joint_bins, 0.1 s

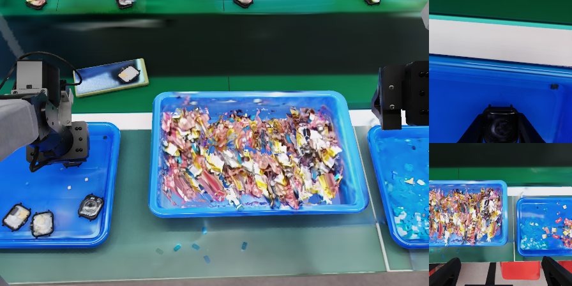R joints -13 77 99 -84 -5 -13, 277 -262 318, 48 -1 -88, 1 -100 2, 92. L joints 5 102 59 -29 0 -1, 362 251 25, 28 3 -96, 10 -99 0, 37. Camera 0 1 715, 48 -3 -88, -1 -100 3

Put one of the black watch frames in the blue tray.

128 128 128 128 128 128 255 128 128 128 128 128 128 0
